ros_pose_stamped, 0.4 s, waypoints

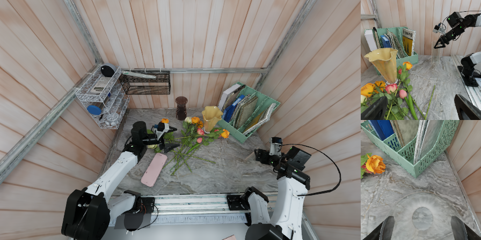R 219 -414 175, 74 -15 -66, -20 -98 -1, 76. L 268 77 274, 14 -99 -9, -99 -14 0, 92. Camera -50 63 798, 64 -2 -77, -2 -100 0
right_pose: {position: {x: 0.2185, y: -0.4141, z: 0.1751}, orientation: {x: 0.906, y: -0.095, z: 0.410, w: 0.039}}
right_gripper: {position: 0.0761}
left_pose: {position: {x: 0.2676, y: 0.0774, z: 0.2739}, orientation: {x: 0.557, y: -0.482, z: 0.509, w: 0.445}}
left_gripper: {position: 0.0917}

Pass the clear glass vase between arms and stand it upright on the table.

right_pose: {position: {x: 0.2211, y: -0.4176, z: 0.1721}, orientation: {x: 0.906, y: -0.098, z: 0.410, w: 0.040}}
right_gripper: {position: 0.0584}
left_pose: {position: {x: 0.2676, y: 0.0774, z: 0.2738}, orientation: {x: 0.558, y: -0.482, z: 0.509, w: 0.445}}
left_gripper: {position: 0.0924}
